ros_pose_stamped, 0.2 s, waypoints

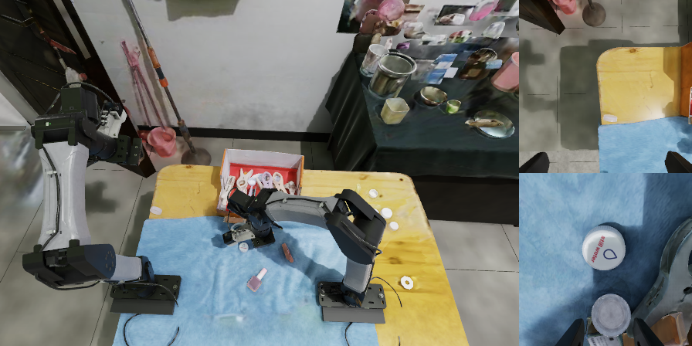R 157 -26 39, 1 1 -100, 95 31 1, 40. L 275 351 312, 45 -2 -89, -2 -100 1, 92. Camera -174 -13 923, 55 0 -83, 3 -100 3
right_pose: {position: {x: 0.1569, y: -0.0255, z: 0.0387}, orientation: {x: -0.587, y: -0.810, z: -0.007, w: 0.001}}
right_gripper: {position: 0.0405}
left_pose: {position: {x: 0.2753, y: 0.3508, z: 0.3119}, orientation: {x: 0.972, y: -0.010, z: 0.234, w: 0.008}}
left_gripper: {position: 0.0920}

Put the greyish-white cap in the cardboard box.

right_pose: {position: {x: 0.1578, y: -0.0259, z: 0.0245}, orientation: {x: -0.577, y: -0.817, z: 0.005, w: 0.000}}
right_gripper: {position: 0.0408}
left_pose: {position: {x: 0.2752, y: 0.3507, z: 0.3121}, orientation: {x: 0.972, y: -0.010, z: 0.234, w: 0.008}}
